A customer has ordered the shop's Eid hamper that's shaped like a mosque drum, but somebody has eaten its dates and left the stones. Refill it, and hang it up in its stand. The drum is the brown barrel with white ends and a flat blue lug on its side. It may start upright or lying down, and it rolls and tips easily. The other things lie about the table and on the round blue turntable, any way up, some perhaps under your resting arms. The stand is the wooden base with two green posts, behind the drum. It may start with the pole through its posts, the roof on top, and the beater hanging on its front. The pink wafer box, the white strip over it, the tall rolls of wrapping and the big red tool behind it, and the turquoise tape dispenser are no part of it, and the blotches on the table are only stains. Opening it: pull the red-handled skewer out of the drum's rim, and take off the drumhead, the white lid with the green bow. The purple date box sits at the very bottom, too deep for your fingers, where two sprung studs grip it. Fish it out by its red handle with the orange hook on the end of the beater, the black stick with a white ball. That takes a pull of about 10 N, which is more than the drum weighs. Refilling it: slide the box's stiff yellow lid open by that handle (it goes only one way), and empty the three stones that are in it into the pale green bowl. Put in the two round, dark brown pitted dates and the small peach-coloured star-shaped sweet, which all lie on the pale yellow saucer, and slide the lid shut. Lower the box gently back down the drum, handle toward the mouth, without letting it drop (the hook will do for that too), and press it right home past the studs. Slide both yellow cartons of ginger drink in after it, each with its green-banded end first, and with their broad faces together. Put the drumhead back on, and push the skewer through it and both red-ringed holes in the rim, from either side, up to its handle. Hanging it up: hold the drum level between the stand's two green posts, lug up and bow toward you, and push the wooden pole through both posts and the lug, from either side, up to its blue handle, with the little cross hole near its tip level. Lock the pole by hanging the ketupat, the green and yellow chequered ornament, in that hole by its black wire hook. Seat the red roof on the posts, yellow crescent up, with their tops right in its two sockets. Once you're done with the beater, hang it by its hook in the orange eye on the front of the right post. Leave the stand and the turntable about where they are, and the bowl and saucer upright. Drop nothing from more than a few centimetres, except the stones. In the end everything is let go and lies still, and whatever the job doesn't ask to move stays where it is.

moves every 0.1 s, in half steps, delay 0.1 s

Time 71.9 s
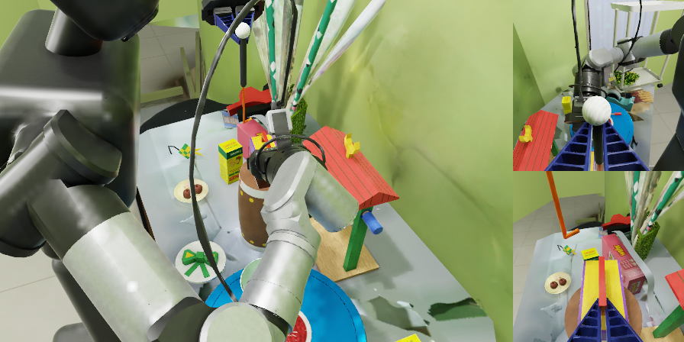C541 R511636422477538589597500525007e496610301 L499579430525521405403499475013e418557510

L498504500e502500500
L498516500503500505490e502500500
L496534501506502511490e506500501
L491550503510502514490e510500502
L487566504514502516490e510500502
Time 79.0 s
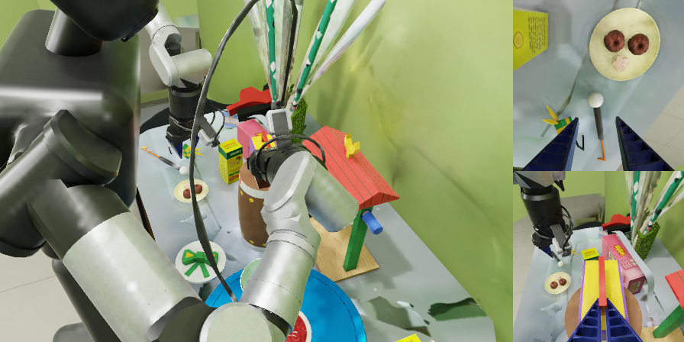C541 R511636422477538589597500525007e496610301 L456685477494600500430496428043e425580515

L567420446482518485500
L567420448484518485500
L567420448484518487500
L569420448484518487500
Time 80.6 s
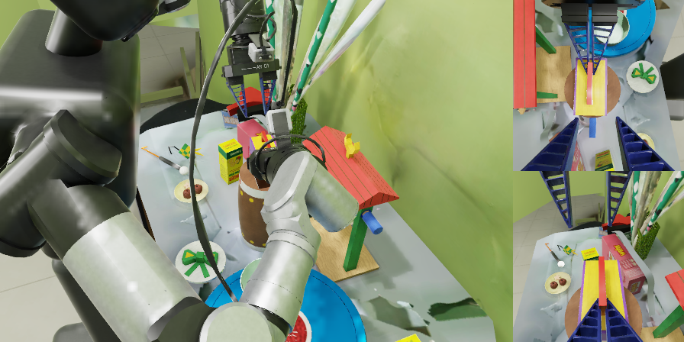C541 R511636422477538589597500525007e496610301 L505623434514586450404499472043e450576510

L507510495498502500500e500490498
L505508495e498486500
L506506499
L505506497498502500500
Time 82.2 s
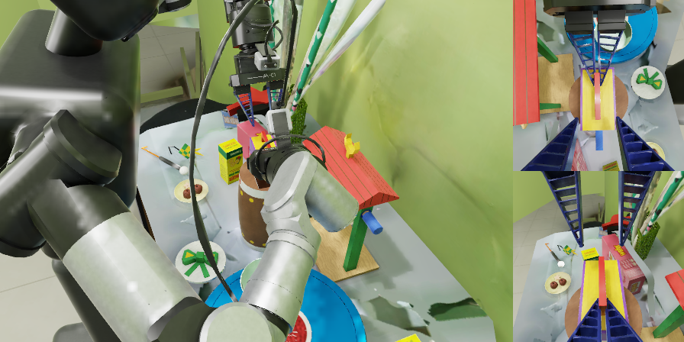C541 R511636422477538589597500525007e496610301 L509627431514584447403500475043e452575509

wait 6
L500510498
L501520494
L499526492
L500524490
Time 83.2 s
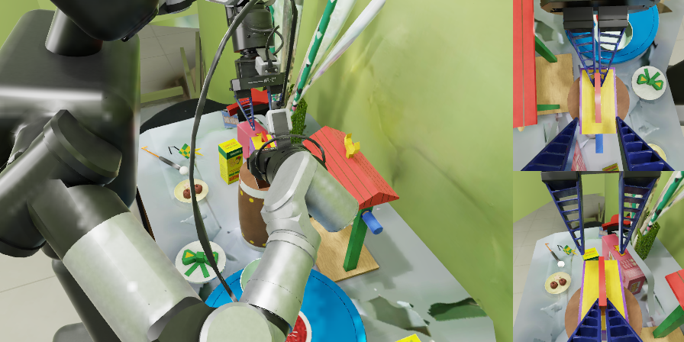C541 R511636422477538589597500525007e496610301 L509630430513583447403500475043e453576509

L500522490
L500520490
L499512494
L501510492
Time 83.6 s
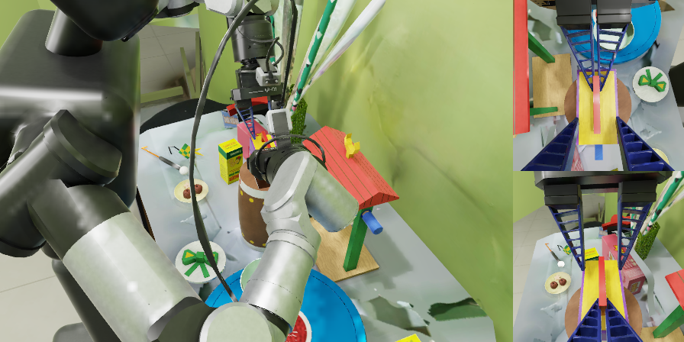C541 R511636422477538589597500525007e496610301 L509634428513583447403500475043e454578508

L504514490
L501512492
L499506496498500500460
L500502498498500500460
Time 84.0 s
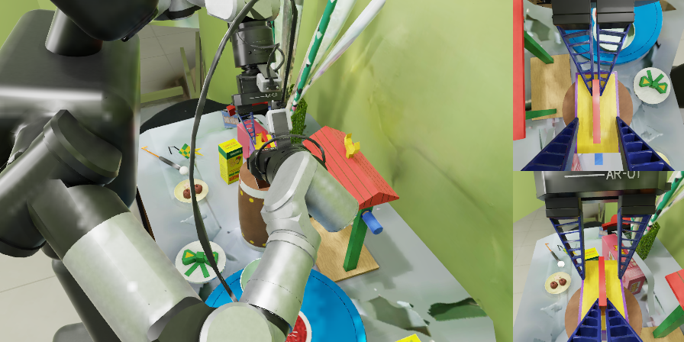C541 R511636422477538589597500525007e496610301 L510636427513583447403500475043e455580508

L500500502500500500473
L500498502500498500493
L500498500500500500494
L500498500500500500494
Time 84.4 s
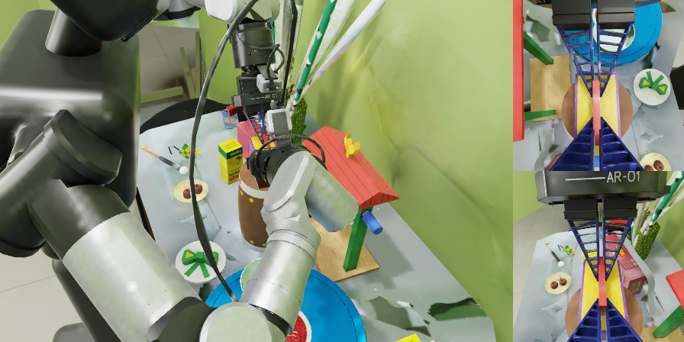C541 R511636422476538589597500525007e496610301 L510637426513583446403499475007e455580508

L500498500500500500494
R500500500498500500540
R500500500498500500540
R498500500500500500540
R498500500500500500539
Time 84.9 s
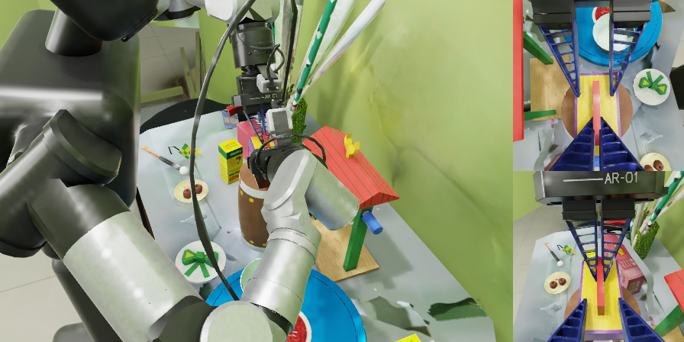C541 R512636422477539589597500525042e496610301 L510637426513583446403499475007e455580508

R498502500500500500525
R498500500500500500511
hold
hold
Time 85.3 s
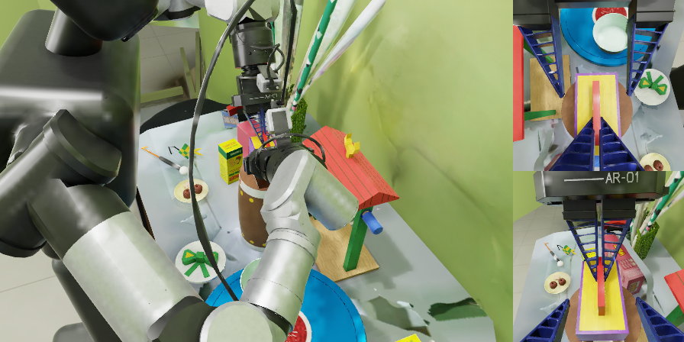C541 R511636422477539589597500525073e496610301 L510637426513583446403499475007e455580508

hold
R500508502504500503500
R500512502510500504500
R500512502510500504500
R500510502508502503500
R499508504508502503500
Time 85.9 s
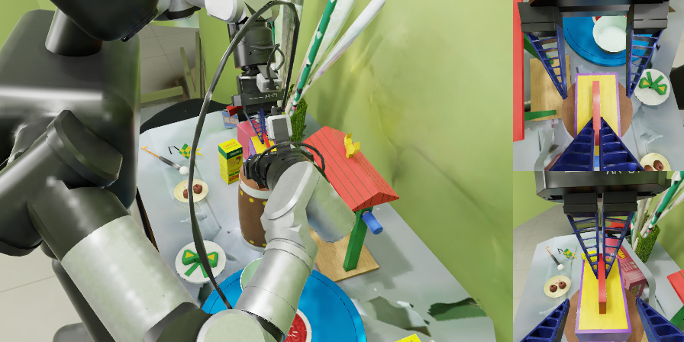C541 R511638422476534591597500525073e494614301 L510636426513583446403499475007e455580508

R499508504508500503500
R502508502508500501500
R500508502506500501500
R500508502506500503500
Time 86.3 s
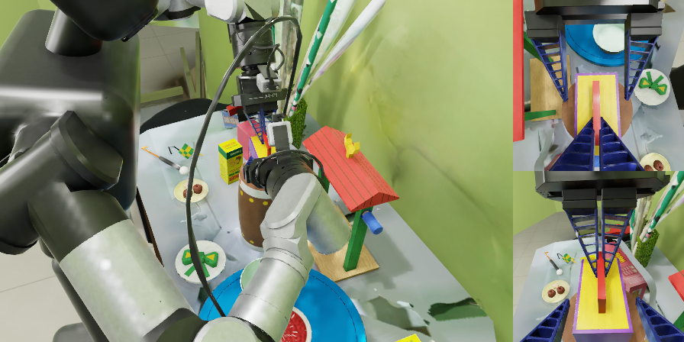C541 R511640423476529593597500525073e492617302 L510636426513583446403499475007e455580508

R500506502
R500506500504500503500
R500506502506500501500
R500506502
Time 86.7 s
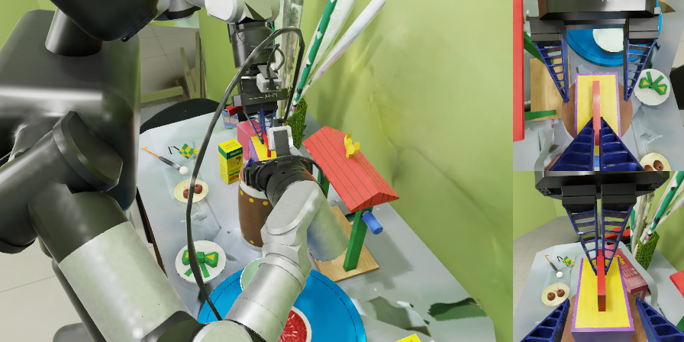C541 R511641423476525594597500525073e490620303 L510636426513583446403499475007e455580508

R500506502504500503500
R500504502506500503500
R500506502506500503500
R500506502
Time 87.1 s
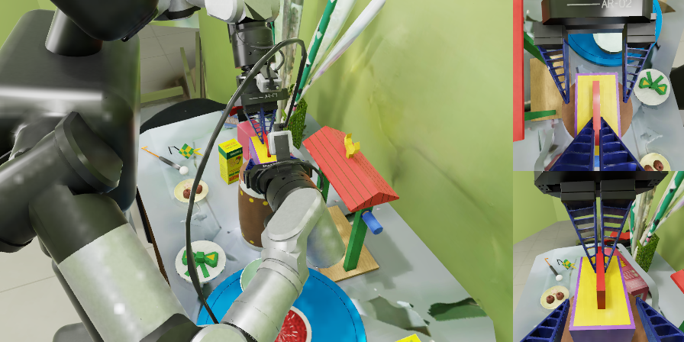C541 R511642423476522595597500525073e488622303 L510636426513583446403499475007e455580508

R500506502504500501500
R498506500506500501500
R498504500504500503460
R500502500500500502460
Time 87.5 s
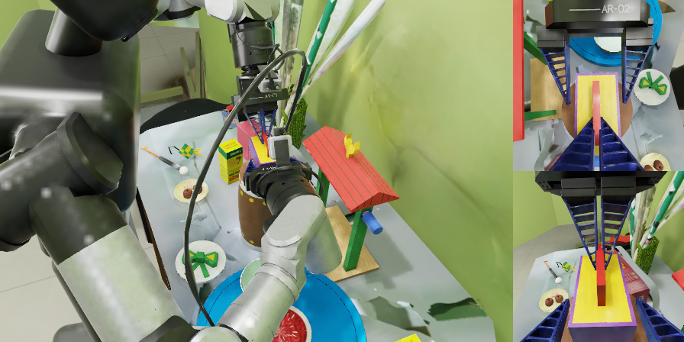C541 R511643423476519595597500525067e487624304 L510636426513583446403499475007e455580508

R500500500500500500460
R500500500500500500460
R500500500500500500460
R500500500500500500460
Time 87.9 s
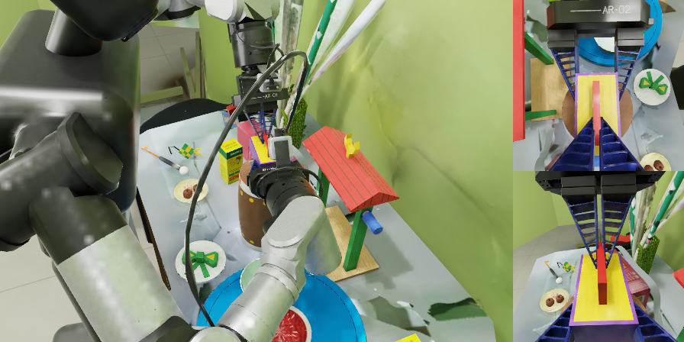C541 R511643423476519595597501525052e487624304 L510636426514583446403499475007e455580508

R500500500
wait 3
L496500510
L495500519
L494500525
L494500525
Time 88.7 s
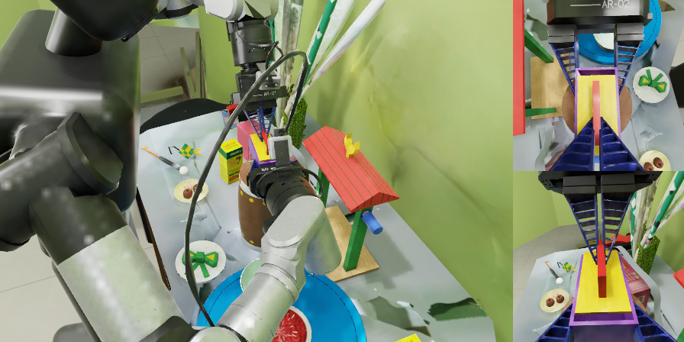C541 R511643424476519595597501525052e487624304 L509636428513583446403499475007e453579509

L494500525
L494500525
L494500525
L494500525
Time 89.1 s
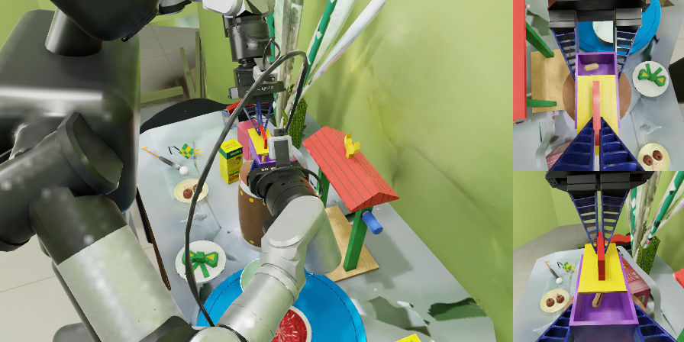C541 R511643424476519595597501525052e487624304 L508636434513583446403499475007e448577511

L494500525
L494500525
L494500525
L494500525
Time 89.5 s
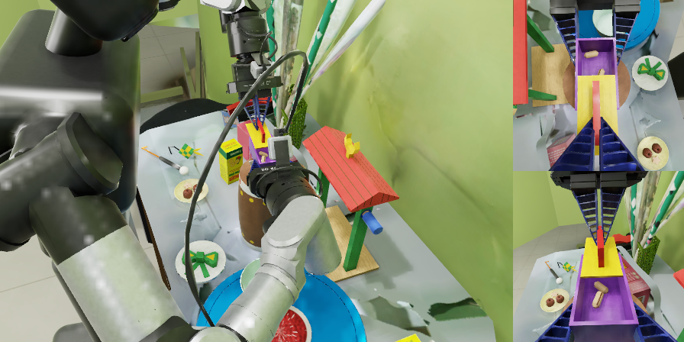C541 R511643424476519595597501525052e487624304 L506636439513583446403499475007e444575512

L494500525
L494500525
L494500525
L494500525
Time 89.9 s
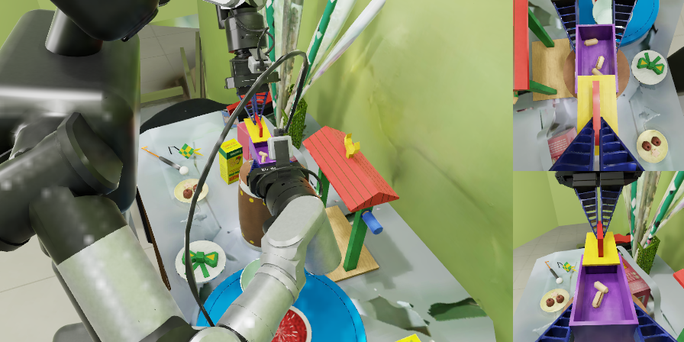C541 R511643423476519595597501525052e487624304 L505635443513583446403499475007e441573513

L494500525
L494500525
L497500516
L498504514
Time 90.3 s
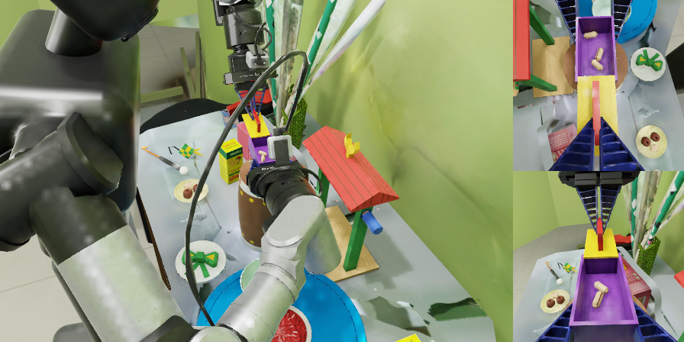C541 R510643424475518595597501525052e487624304 L504635447513582445403499475007e437571513

R505502497 L501506506
R505502497 L502506498
R504502499 L502504500504500501536
L500502502502500500536
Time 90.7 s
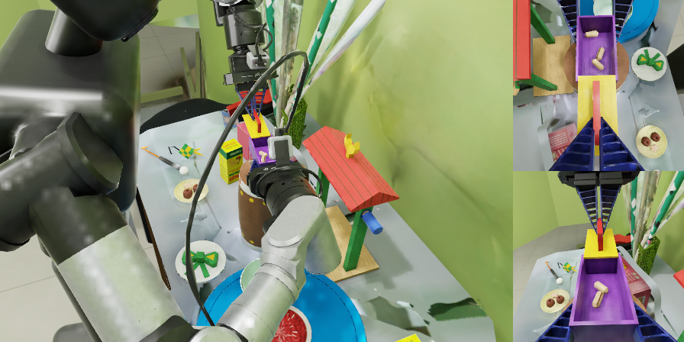C541 R511643424476519595597501525052e487624304 L504635447513583445403499475012e438571513

R498496500 L502502500502500500527
R496494501 L502502500500500500507
R494494501
R493494503 L502502502
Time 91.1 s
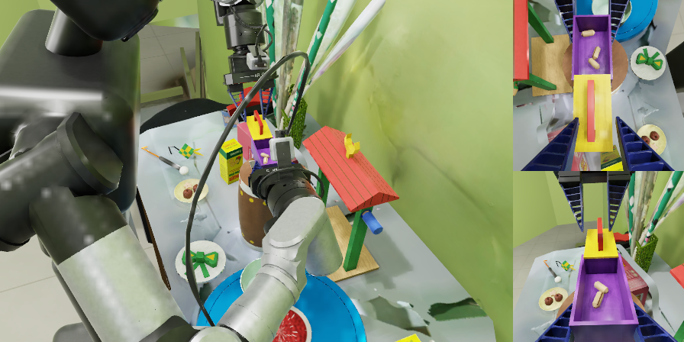C541 R512644423476519595597501524052e487624304 L504635446513583446403499475042e438572513

R493494503 L501502504
R495494503 L500482510
R493494503 L499460516
R493494503 L501448520
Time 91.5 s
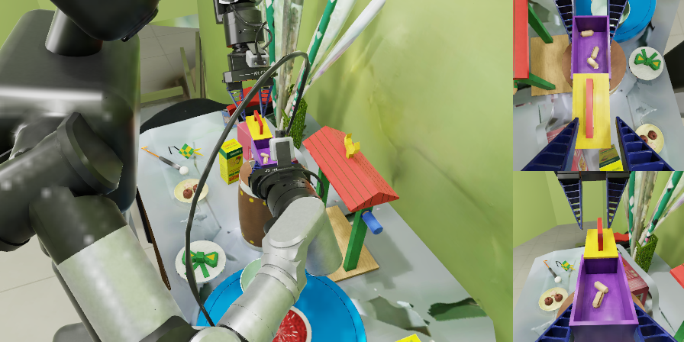C541 R512644423476519595597501524052e487624304 L503634447512583445403498475042e438571513

R493494503 L501450518
R493494503 L502470512
R493494503 L503490505
R496496501
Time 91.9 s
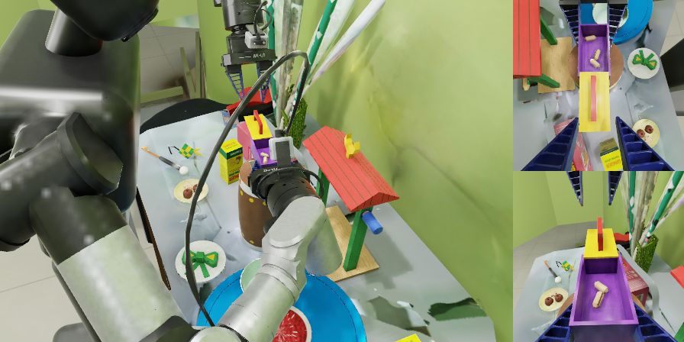C541 R511644423476519595597501524052e487624304 L503625450513583446403499475042e436567513

R498496502
hold
hold
R495478469504512511490
R491458440507524521490
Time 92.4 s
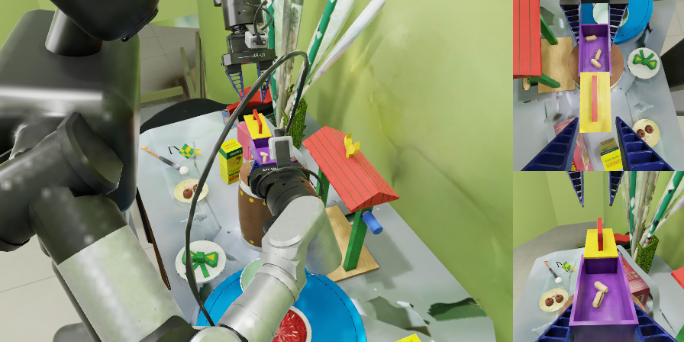C541 R511642423477518596597502523052e485624302 L503625450513583446403499475042e436567513

R492454426506528525490
R489450427508526526490
R490452425506526525490
R490454425506528525490
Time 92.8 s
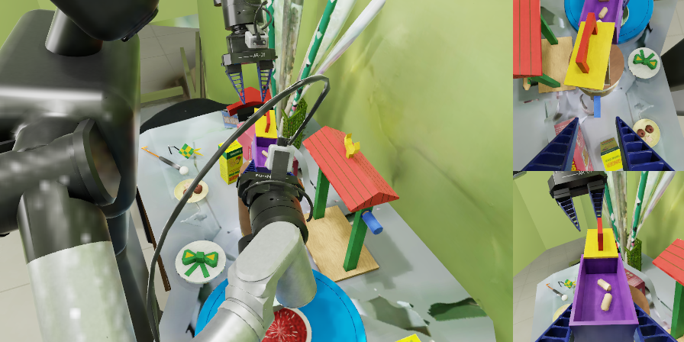C541 R510632408494510599598520504052e473619288 L503625450513583446403499475042e436567513

R493474456504516513490
R494496487
hold
hold
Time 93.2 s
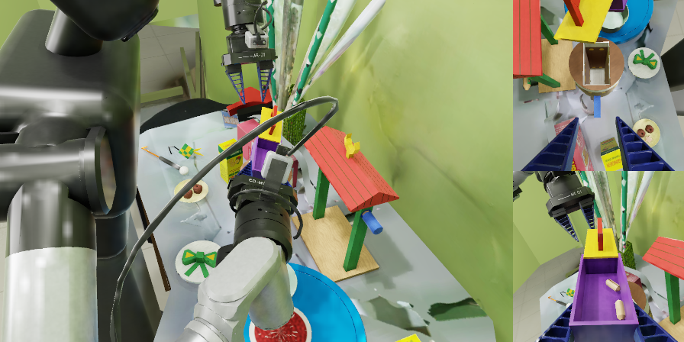C541 R509628400503508600596528495052e463614280 L503625450513583446403499475042e436567513

R501508496501502504490e494500499
R503532480504508513490e474506496
R507566459506518525490e444514495
R506594438508526536490e422516496
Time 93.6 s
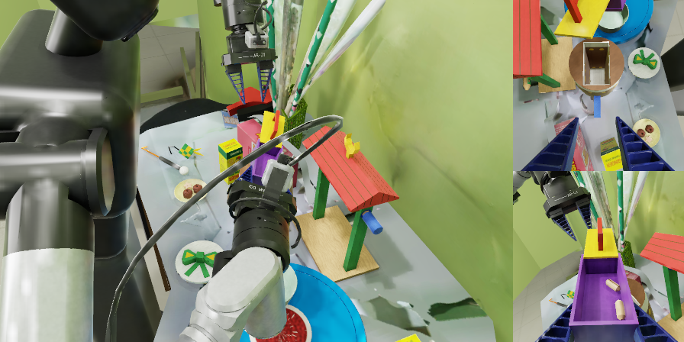C541 R509632398507505600594534492052e459615280 L503625450513583446403499475042e436567513

R500610421510534538490e408510495
R492618410506538537490e403502499
R482614410503538535490e409496502
R478594422500532526490e427492502
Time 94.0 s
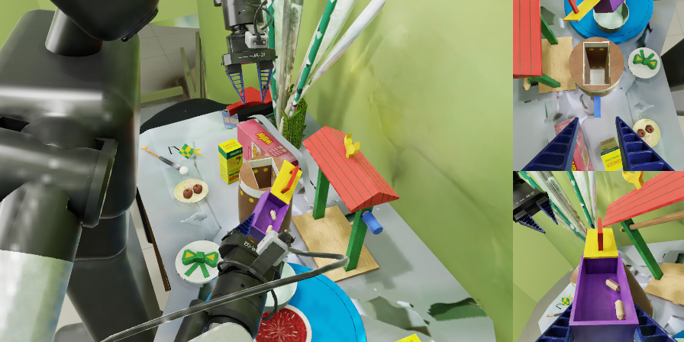C541 R509653382530503595578557474052e442617279 L503625450513583446403499475042e436567513

R482562449499520516490e455492503
R489526478499508506490e482496501
R497506495
hold
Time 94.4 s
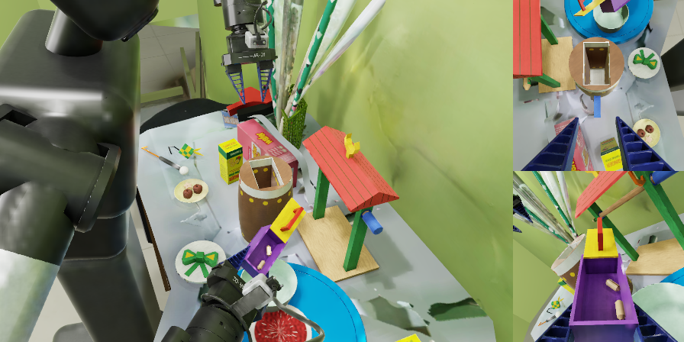C541 R507663373541507591568564464052e434616280 L503625450513583446403499475042e436567513

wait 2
R500500502516502537490
R500500502533506572490
R498502500535506583490
R496504499537504583490
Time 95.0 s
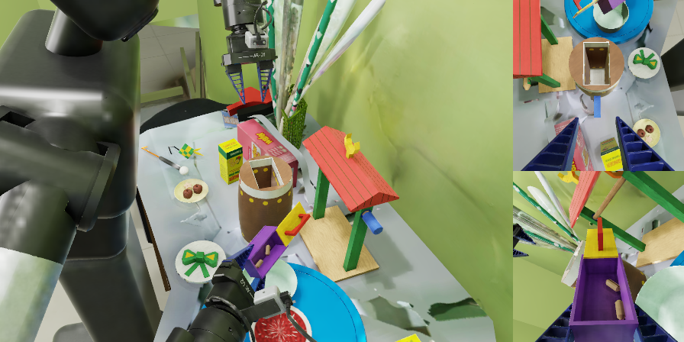C541 R507663373542507591540588475052e437615278 L503625450513583446403499475042e436567513

R496504499530502568490
R498504500522502554490
R498502500522504550490
R498502500522504550490
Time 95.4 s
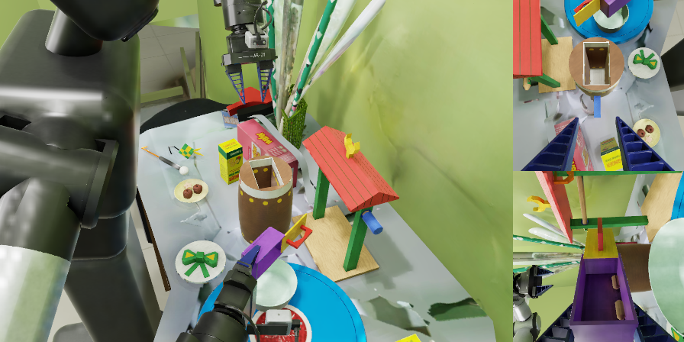C541 R507663373541507591492600496052e443613277 L503625450513583446403499475042e436567513

R498502500522502550490
R498502500522502550490
R498504500522504550490
R498502500522504550490
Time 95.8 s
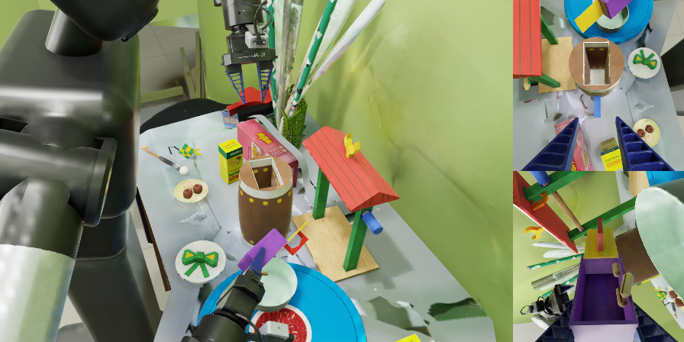C541 R507663373541507591455589513052e446612277 L503625450513583446403499475042e436567513

R498502500522502550490
R498502500520502550490
R498502500520504550490
R498500500522504550490
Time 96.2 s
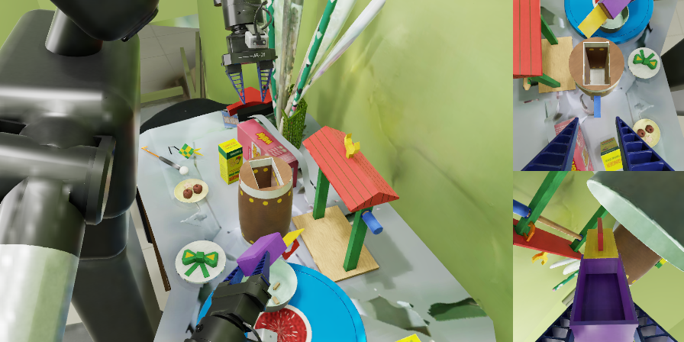C541 R507663373541507591427562528052e449612276 L503625450513583446403499475042e436567513

R498500502514502527490
hold
hold
hold
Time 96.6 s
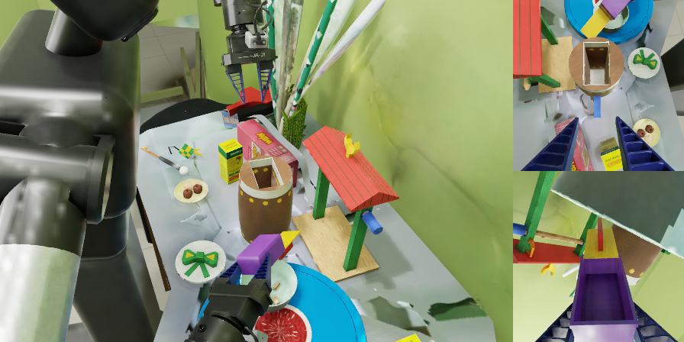C541 R507663373541507591418547533052e450612276 L503625450513583446403499475042e436567513

R498500500482496461490
R498500500462492419490
R502498498458494406490
R502496498460494409490
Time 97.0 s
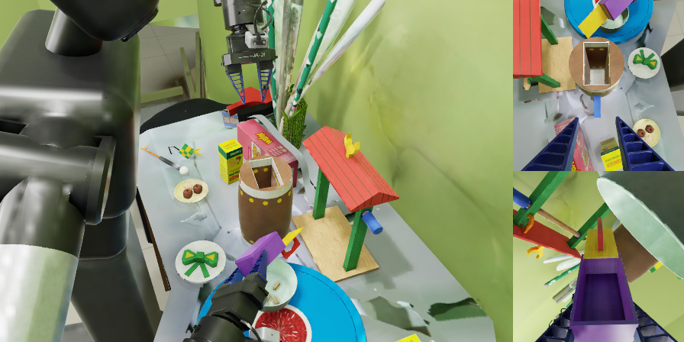C541 R506664373540508591436573522052e448612276 L503625450513583446403499475042e436567513

R502498498460494409490
R504498499460494407490
R504498499460494409490
R502496498460494409490
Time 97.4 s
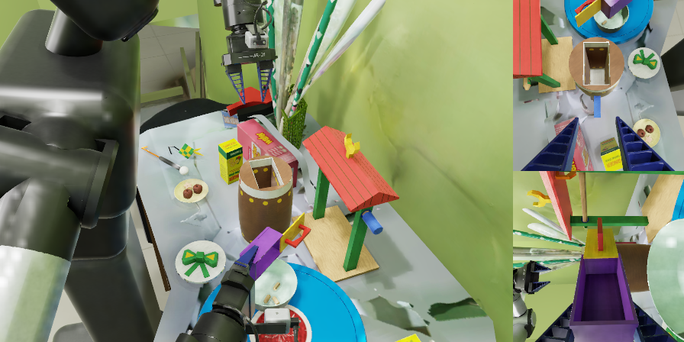C541 R506664373540507591510599488052e442614277 L503625450513583446403499475042e436567513

R502496498460494409490
R502498498458494406490
R502498498478498448490
R502496498498502489490
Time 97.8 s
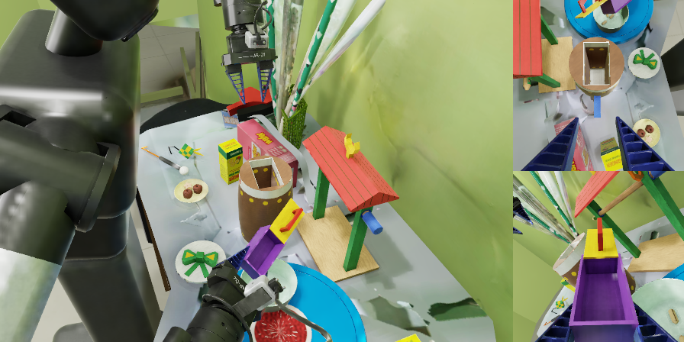C541 R506664373540507591567566465052e434616279 L503625450513583446403499475042e436567513

hold
hold
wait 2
R484480526502496486490
R467458553504494472490
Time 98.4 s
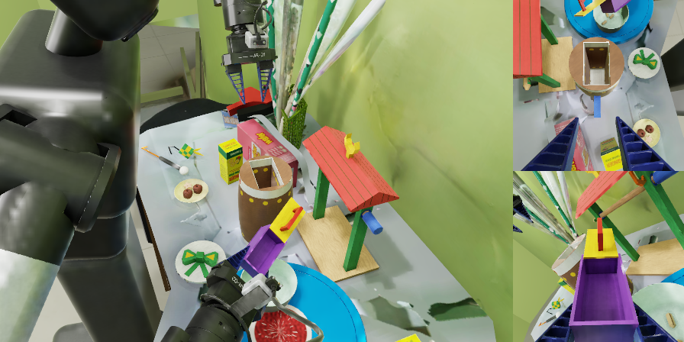C541 R506663374541506591570562465052e433617280 L503625450513583446403499475042e436567513

R461446569505492468490
R461450567505492468490
R461448567507492467490
R459448566507494467490
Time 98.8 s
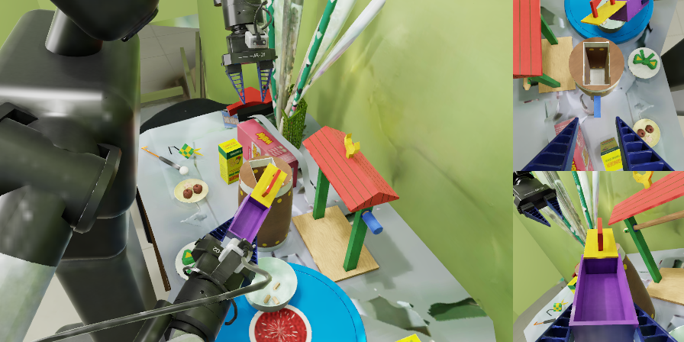C541 R499653387536494593584545471052e428621285 L503625450513583446403499475042e436567513

R459448566507494469490
R461450567507492469490
R461448567505492466490
R461446567505492466490
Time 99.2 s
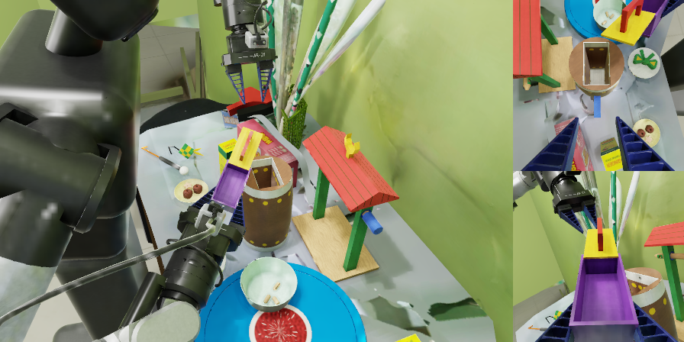C541 R490643400528482594594524477052e425626291 L503625450513583446403499475042e436567513

R478468539505496483490
R494488511
hold
hold
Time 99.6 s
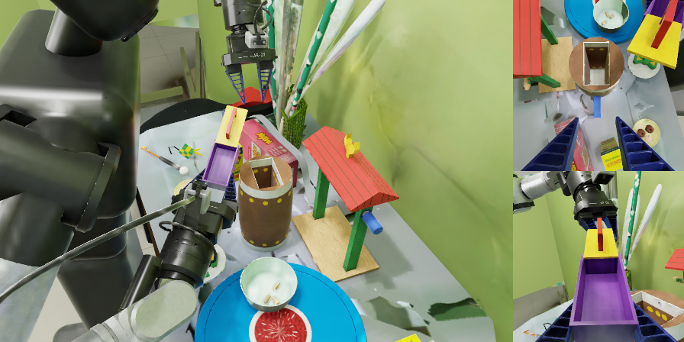C541 R487637407523477594597513480052e425629294 L503625450513583446403499475042e436567513

R498502502e502500500
R495508505498498500490e502502502
R490518511494496499490e501506506
R487526516492494501490e500510510
R482532521490492500490e500512514
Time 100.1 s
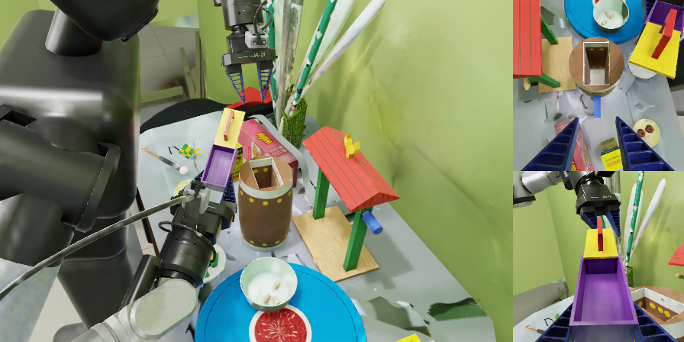C541 R485640408521480596597512481052e425630294 L503625450513583446403499475042e436567513

R482540525488492500490e499514516
R481546527486492500490e501514518
R479552527484492499490e501516520
R479556529482492499490e499516522
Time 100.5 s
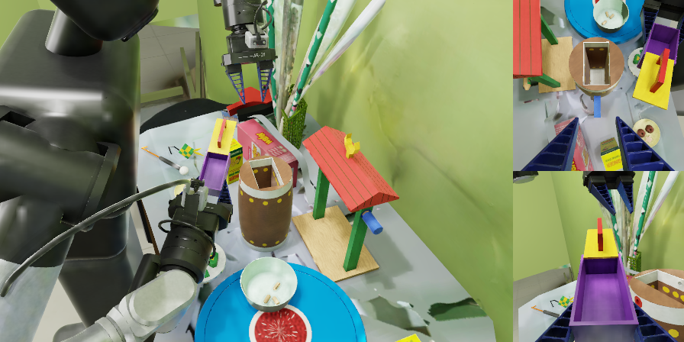C541 R481649413516490598598510485052e425633298 L503625450513583446403499475042e436567513

R481560529480494501490e500516524
R485562528480494501490e502518525
R490566527480496501490e502518527
R492566523478496499490e502518529
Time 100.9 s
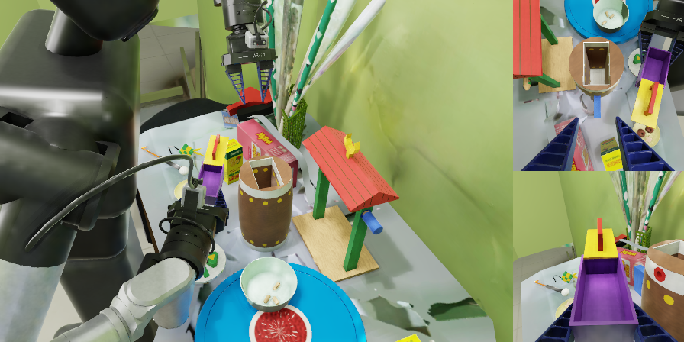C541 R478660418511503599599508488052e425635302 L503625450513583446403499475042e436567513

R495564521478498499490e502516529
R499562520478500500490e502516527
R501560516478500500490e504514527
R506552515480500499490e504514527
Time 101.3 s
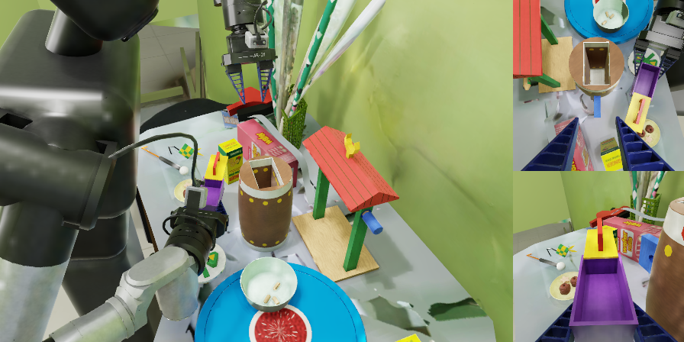C541 R477675423510520597599506489052e425639308 L503625450513583446403499475042e436567513

R508550513482502497490e502512525
R509544509484504497490e502510523
R509538507486504500490e503508519
R511528508488504498490e503508519
